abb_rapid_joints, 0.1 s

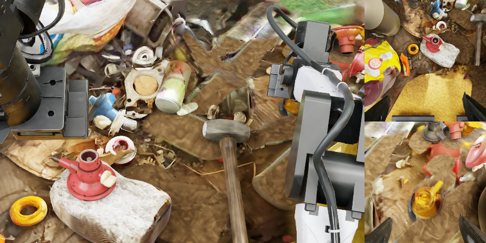R joints -13 144 119 -16 8 -1, 641 -349 106, 70 -31 -64, -32 -94 11, 86. L joints -16 78 100 -85 -6 -14, 276 113 348, 48 -1 -88, 0 -100 1, 92. Camera -125 -2 735, 72 -10 -69, -7 -100 6
T_ROB_R: MoveAbsJ [-13.5,143.8,119.3,-16.2,8.4,-1.4], vmax, fine, tool0;
T_ROB_R: g_MoveTo 85.6;
T_ROB_L: MoveAbsJ [-15.8,77.9,100.1,-84.5,-6.3,-14.0], vmax, fine, tool0;
T_ROB_L: g_MoveTo 91.8;

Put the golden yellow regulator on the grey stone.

T_ROB_R: MoveAbsJ [-13.5,146.8,122.7,-16.6,8.2,-1.8], vmax, fine, tool0;
T_ROB_R: g_MoveTo 86.1;
